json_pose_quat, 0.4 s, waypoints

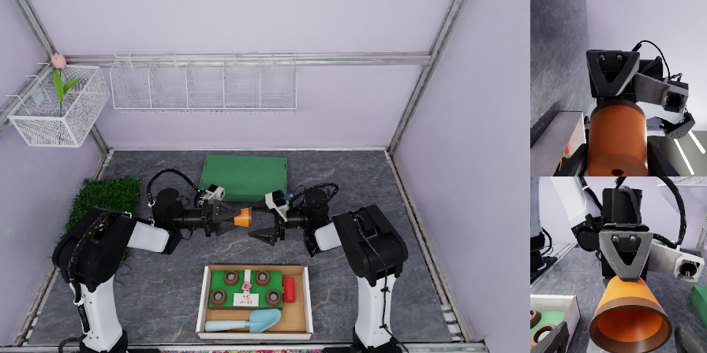R 327 -23 139, -3 100 -1, 100 3 -3, 85. L 332 18 147, 2 -100 -1, 3 -1 100, 46. Camera -128 -54 864, 65 -1 -76, -1 -100 0
{"right": {"position": [0.327, -0.023, 0.139], "rotation": [0.512, -0.503, -0.503, -0.481], "gripper": 0.085}, "left": {"position": [0.332, 0.018, 0.147], "rotation": [0.704, 0.710, 0.015, -0.003], "gripper": 0.046}}

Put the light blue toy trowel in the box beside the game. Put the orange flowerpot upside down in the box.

{"right": {"position": [0.333, -0.022, 0.144], "rotation": [0.506, -0.506, -0.499, -0.489], "gripper": 0.079}, "left": {"rotation": [0.704, 0.710, 0.015, -0.002], "gripper": 0.036}}
